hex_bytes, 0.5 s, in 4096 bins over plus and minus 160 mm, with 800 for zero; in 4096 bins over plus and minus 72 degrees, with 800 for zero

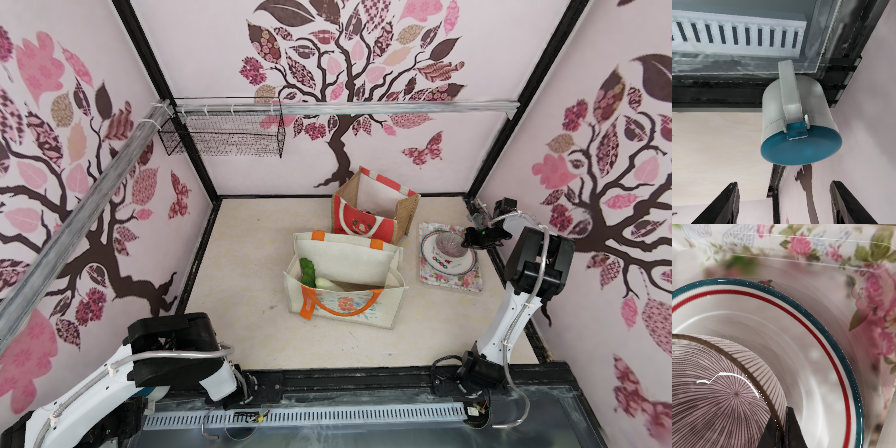R 484 818 580, -24 92 32, 97 26 0, 5. L -463 738 72, -16 89 42, -98 -10 -16, 53. Camera 878, 1 77 64, 100 -1 0

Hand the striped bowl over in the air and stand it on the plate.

81880B7F07F98067FBFFF8DE84C8137FB7F9779738
